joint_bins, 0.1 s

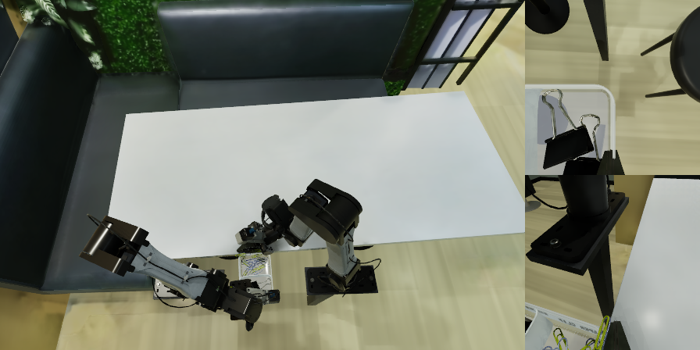R joints 46 109 20 44 -57 -38, 99 74 12, -33 86 -38, 94 35 -3, 0. L joints -113 63 14 -18 -11 -24, -50 32 -10, 2 -42 -91, -100 -5 0, 2. Camera -134 -10 965, 46 1 -89, -2 -100 -2

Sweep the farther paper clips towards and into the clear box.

128 128 128 128 128 128 0 128 128 128 127 128 128 0
